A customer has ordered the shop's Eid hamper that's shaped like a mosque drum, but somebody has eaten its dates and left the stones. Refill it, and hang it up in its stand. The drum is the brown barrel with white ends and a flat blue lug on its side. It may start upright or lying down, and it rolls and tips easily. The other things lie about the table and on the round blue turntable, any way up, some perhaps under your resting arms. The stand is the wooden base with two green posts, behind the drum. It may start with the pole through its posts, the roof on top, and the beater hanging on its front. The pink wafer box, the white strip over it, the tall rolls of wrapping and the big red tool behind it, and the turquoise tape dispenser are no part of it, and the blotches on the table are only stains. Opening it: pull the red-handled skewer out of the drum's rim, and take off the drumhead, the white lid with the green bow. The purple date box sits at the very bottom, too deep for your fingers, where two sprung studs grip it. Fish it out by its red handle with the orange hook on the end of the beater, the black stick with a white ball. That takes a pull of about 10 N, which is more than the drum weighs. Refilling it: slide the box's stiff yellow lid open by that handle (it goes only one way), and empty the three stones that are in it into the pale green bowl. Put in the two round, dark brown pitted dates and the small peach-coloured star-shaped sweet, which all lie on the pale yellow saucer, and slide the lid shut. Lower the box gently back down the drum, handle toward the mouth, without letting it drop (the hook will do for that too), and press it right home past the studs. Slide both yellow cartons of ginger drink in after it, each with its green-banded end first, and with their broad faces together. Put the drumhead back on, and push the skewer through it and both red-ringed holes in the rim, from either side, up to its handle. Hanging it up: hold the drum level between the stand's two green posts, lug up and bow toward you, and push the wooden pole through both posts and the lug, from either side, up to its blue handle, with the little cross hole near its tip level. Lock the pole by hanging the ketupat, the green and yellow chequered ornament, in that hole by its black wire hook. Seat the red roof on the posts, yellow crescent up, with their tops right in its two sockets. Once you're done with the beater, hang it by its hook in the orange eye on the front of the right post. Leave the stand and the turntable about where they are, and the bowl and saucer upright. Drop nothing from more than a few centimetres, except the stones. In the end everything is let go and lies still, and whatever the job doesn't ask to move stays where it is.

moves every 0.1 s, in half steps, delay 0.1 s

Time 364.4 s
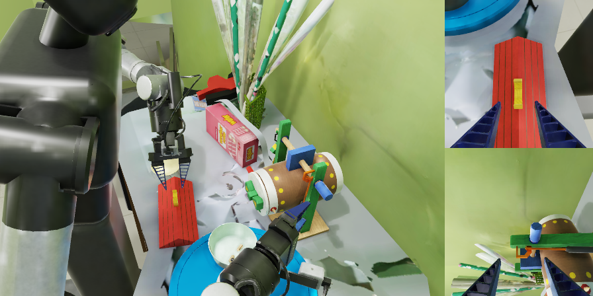C541 R551649369570500571500600500056e441638301 L471688417510579439401500484045e415621501

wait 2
L498512498
L498522498
L500526498
L500526498500500502500
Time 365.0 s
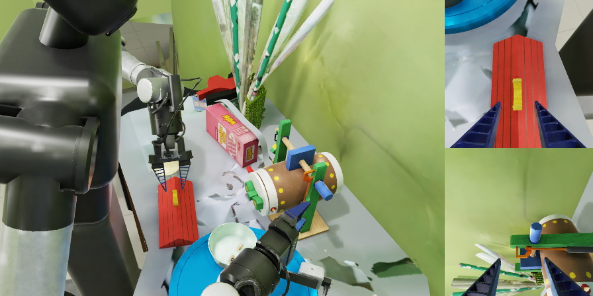C541 R551649369570500571500600500056e441638301 L471690417510579439401500484045e415622500

L501524494
L503522492
L504520488
L504520488
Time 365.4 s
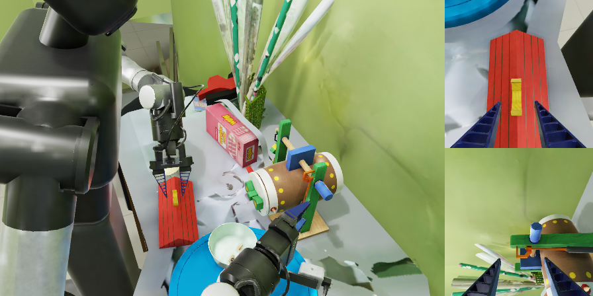C541 R551649369570500571500600500056e441638301 L471695416509579439401499484045e416625498

L502518486e513510494
L502518486e515508494
L503510492502500500460
L502504498500500500460
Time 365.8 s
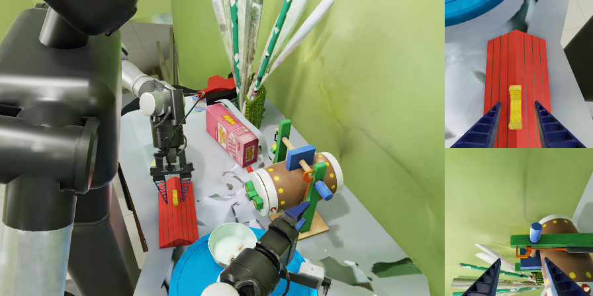C541 R551649369570500571500600500056e441638301 L471698413509579439401499484045e417627497

L502500500500500500471
L500500500500500500489
L500500500500500500489
L500500500500500500489
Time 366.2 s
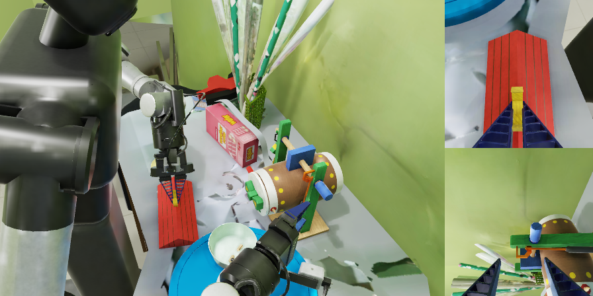C541 R551649369570500571500600500056e441638301 L471699413509579439401499484012e417627497

L500470500
L500440500
L512408502
L522390503496502497490
L528384502496504497490
